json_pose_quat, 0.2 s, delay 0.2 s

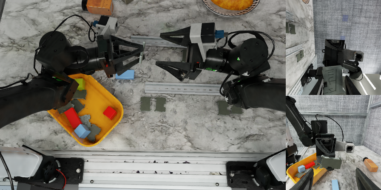R 277 -22 218, 14 98 13, 99 -14 0, 68. L 275 36 206, 16 -99 1, 4 1 100, 35. Camera 7 -6 712, 30 6 -95, 2 -100 -5
{"right": {"position": [0.277, -0.022, 0.218], "rotation": [0.492, -0.497, -0.433, -0.569], "gripper": 0.068}, "left": {"position": [0.275, 0.036, 0.206], "rotation": [0.708, 0.701, 0.072, 0.042], "gripper": 0.035}}

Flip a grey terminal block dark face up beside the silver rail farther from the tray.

{"right": {"position": [0.276, -0.023, 0.218], "rotation": [0.491, -0.498, -0.432, -0.569], "gripper": 0.069}, "left": {"position": [0.280, 0.037, 0.219], "rotation": [0.722, 0.685, 0.070, 0.066], "gripper": 0.023}}
